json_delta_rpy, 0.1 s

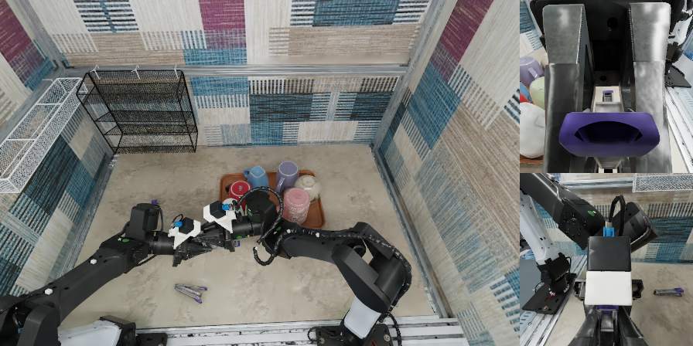R 220 100 221, -10 99 -9, 99 10 -4, 17. L 219 87 155, 7 -93 -36, -100 -9 4, 16. Camera -123 -58 883, 64 -1 -77, -3 -100 -2

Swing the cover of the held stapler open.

{"right": {"grip": 0.14}, "left": {"position": {"x": -0.5, "y": -0.8, "z": 0.4}, "rotation": {"roll": -0.1, "pitch": 0.5, "yaw": 0.0}, "grip": 0.00}}
